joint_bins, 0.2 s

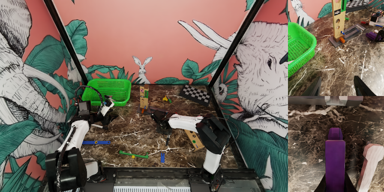R joints 45 107 63 -38 12 56, 275 -88 20, 24 -6 -97, -22 -97 1, 22. L joints 13 71 45 -26 49 45, 315 243 181, 55 -65 -52, -77 -64 -1, 55. Camera -122 54 879, 64 0 -77, 1 -100 1

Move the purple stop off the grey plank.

141 122 132 119 129 128 0 128 128 128 128 128 128 153
